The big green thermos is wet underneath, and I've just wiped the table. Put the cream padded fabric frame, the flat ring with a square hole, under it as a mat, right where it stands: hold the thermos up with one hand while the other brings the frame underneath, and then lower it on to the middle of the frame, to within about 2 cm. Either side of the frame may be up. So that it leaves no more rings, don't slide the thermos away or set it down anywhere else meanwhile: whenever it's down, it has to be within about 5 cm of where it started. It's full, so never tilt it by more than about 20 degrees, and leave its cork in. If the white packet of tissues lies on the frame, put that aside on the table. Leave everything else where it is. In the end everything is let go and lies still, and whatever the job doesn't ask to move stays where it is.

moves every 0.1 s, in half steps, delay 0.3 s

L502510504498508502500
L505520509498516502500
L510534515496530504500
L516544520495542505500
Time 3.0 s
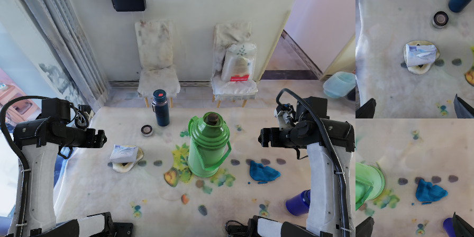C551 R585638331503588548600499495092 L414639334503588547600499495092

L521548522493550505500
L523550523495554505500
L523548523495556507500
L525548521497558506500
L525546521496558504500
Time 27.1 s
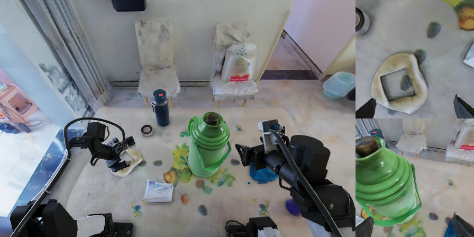C551 R555625322471544585595503531092 L431681339536588530549510413092

R463490512521494508500 L459568527496480468500
R479496509515498506500 L477556513495486472500
R481498508513500505500 L479552511495486472500
R477494511515498506500 L480550514497486474500
R475492511515496506500 L474554517497484474500
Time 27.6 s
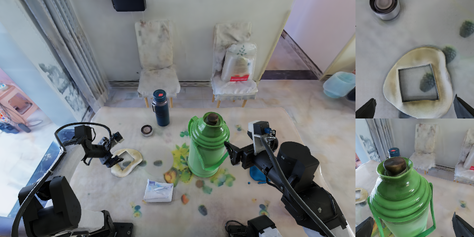C551 R545623324461528588592502540092 L418690347541582540563506423092

R483498510511498505500 L483552508495484474500
R487500506508498503500 L492544501493488477500
R489500505506500503500 L496540498493490477500
R491500505506500501500 L498538498493490479500
R493500505506500501500 L498534498494490481500
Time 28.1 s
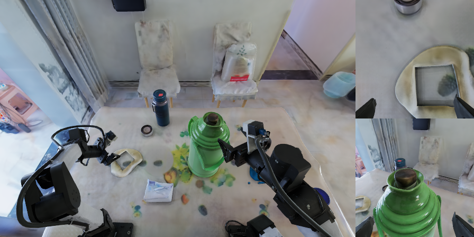C551 R540620327457518588590501544092 L411695353543577546570504429092

R495502507 L502532496494492483500
R493504505504500500500 L500532496494492483500
R493502507504500502500 L500534496494492483500
R493504507504500500500 L500534496494492483500
R495506505 L503530494494494483500
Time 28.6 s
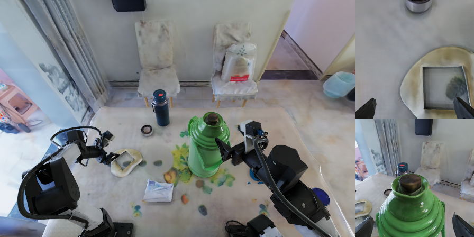C551 R538619327455513588589501545092 L408698355544575549573501432092

R496508504 L507526489494496485500
R498508504 L511522489494498487500
R500506504 L511522489494498487500
R500506504 L511522489494498487500
R500506504 L511522489495498489500
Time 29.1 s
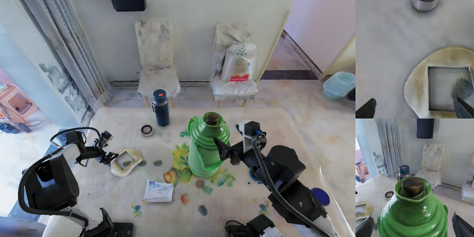C551 R537619328454511588589500546092 L407699356545574550575499434092

R500506502 L511520489495498491500
L507512491495498493500
L504506496
hold
hold
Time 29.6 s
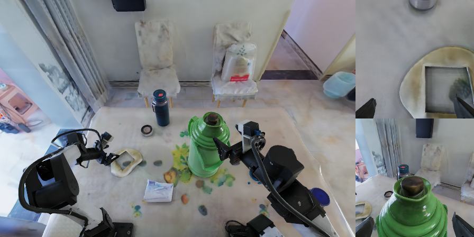C551 R537620328455512588589500545092 L408701355548573549575495434092

hold
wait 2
R490502517 L507520507500504500500
R480504537 L514540514500506500500
R472512552 L518552516498508500500
R469518558 L523550511498508500500
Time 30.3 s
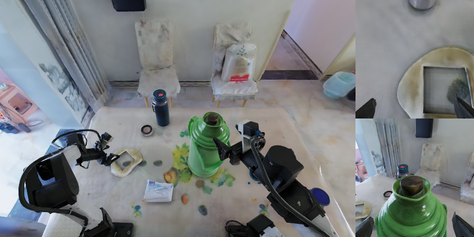C551 R537619328455510589589500545092 L408702355548572549575494435092

R469514558498498500500 L519536510500506500500
R470506556 L515526506
R472504552 L510522503
R473494547 L510520503
R483484528 L512516499
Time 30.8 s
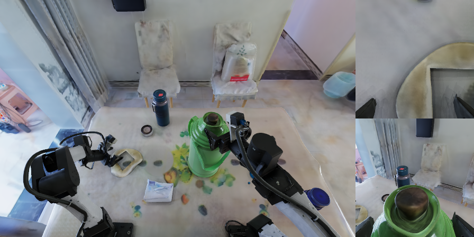C551 R529624342455513588589500546092 L409712358550572548574494433092

R494484517 L511516495
R501486506 L511516493494502501500
R501486506 L511516493494502501500
R501486506 L511516493494502501500
R501486506 L511516493494502501500
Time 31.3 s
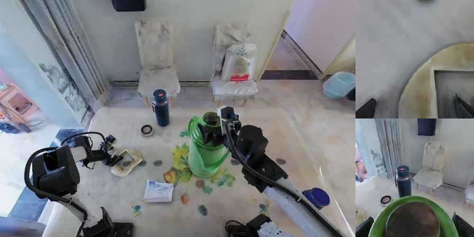C551 R526625347454513588588500547092 L409712359550571550574495433092

R502486504 L509516493492502501500
R502486502 L507516491492500501500
R504488500502502502460 L503514492494500503460
R502490500502500502460 L503514492494500503460
R502506500500500498460 L503512492492500501460
R500510498498500498460 L501512490492498501460
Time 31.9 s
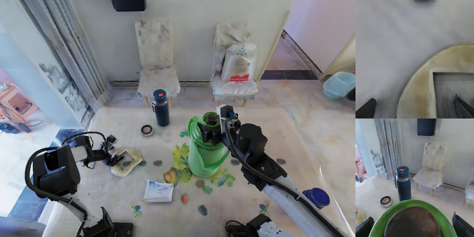C551 R526623348454511588589500546074 L410712360550571550573496432071

R498510498498500498460 L499510492494498501460
R500510500498500498460 L499510492494498501460
R502510500 L499510492494498501460
R500508500 L499510492494498501460
R500494500 L499502492494498501490
